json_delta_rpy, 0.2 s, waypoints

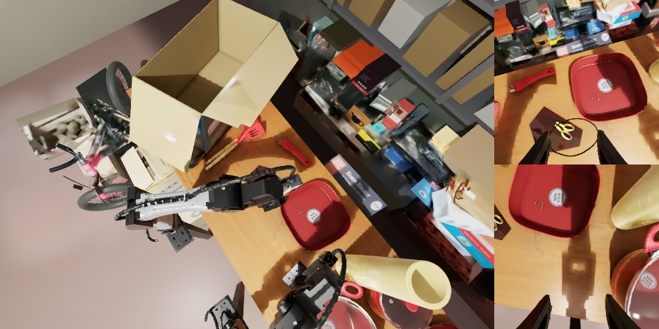R 309 -188 254, 42 6 -91, 17 -99 1, 54. L 402 49 291, 71 -16 -68, -29 -95 -8, 47. Camera 207 -24 1032, 19 27 -94, 81 -58 0

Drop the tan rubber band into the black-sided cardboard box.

{"right": {"position": {"x": 9.3, "y": 15.1, "z": -12.1}, "rotation": {"roll": -0.5, "pitch": 0.0, "yaw": 1.0}, "grip": 0.57}, "left": {"position": {"x": -9.0, "y": 33.0, "z": 47.1}, "rotation": {"roll": -2.7, "pitch": -6.2, "yaw": 5.4}, "grip": 0.46}}
